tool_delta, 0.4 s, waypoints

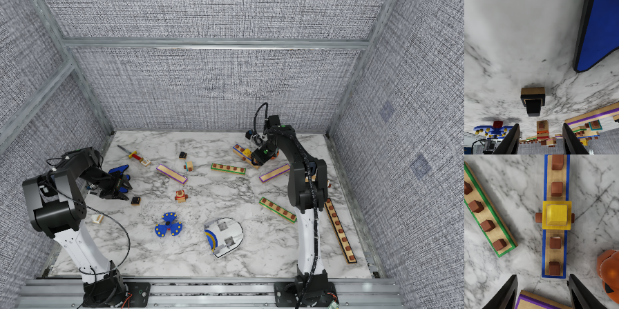R 118 801 641, -33 91 24, 68 5 73, 53. L -413 809 469, 45 89 5, 1 -6 100, 44. Camera 869, 0 77 64, 100 -1 0

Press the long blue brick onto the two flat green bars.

R512512502493502499501 L500500500500500500501
